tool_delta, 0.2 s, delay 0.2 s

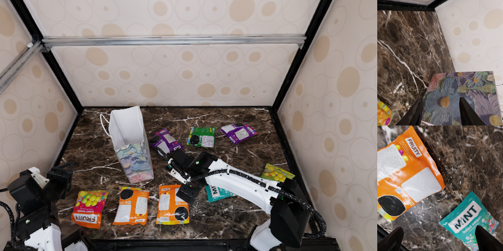R 16 762 333, -6 97 22, 50 -16 85, 93. L -432 680 360, -3 41 91, 34 -85 39, 45. Camera 884, 0 77 64, 100 0 0

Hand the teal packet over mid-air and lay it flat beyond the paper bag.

R448541498507496449501 L500500500500500500500
